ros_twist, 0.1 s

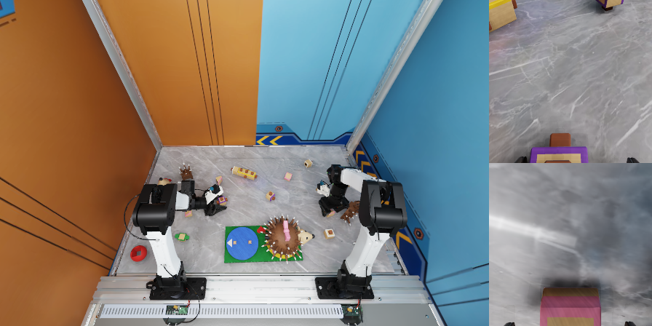R 300 -338 24, -17 -6 -98, 30 -95 0, 65. L 357 168 20, 29 -83 -48, -94 -33 1, 63. Camera -124 56 884, 65 0 -76, 0 -100 -1

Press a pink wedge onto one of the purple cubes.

right_twist: {linear: {x: 0.003, y: -0.001, z: 0.002}, angular: {x: 0.00, y: 0.00, z: 0.00}}
right_gripper: {position: 0.065}
left_twist: {linear: {x: 0.000, y: 0.000, z: 0.000}, angular: {x: 0.00, y: 0.00, z: 0.00}}
left_gripper: {position: 0.061}
